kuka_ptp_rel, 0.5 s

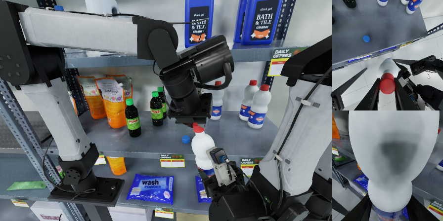R joints 111 103 17 17 79 56, 83 -68 47, 89 42 -18, 45 -87 22, 64. L joints -85 87 79 -60 -22 -66, 91 -26 204, 41 -31 -86, -30 -94 19, 30. Camera -255 11 420, 89 13 -45, 12 -99 -5

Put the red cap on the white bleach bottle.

R: GRIP(23.3)
L: PTP_REL {A1 -0.09, A2 0.23, A3 -1.53, A4 1.85, A5 -0.02, A6 -0.06}
L: GRIP(0.0)
